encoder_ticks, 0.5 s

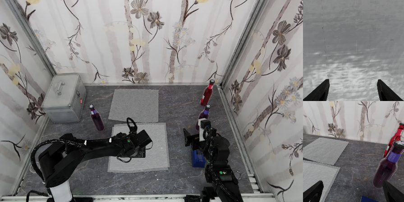R joints 2 33 17 2 -11 -3, 280 -260 192, 94 24 -25, 25 -97 0, 94. L joints -55 106 63 -34 -14 -54, 246 29 22, 34 -4 -94, -1 -100 4, 77. Camera -120 -48 891, 63 -1 -78, -1 -100 1
2072,2424,2240,2070,1921,2015,94,1426,3249,2764,1662,1887,1428,77

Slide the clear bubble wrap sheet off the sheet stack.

2072,2424,2240,2070,1921,2015,94,1398,3230,2714,1624,1922,1388,78
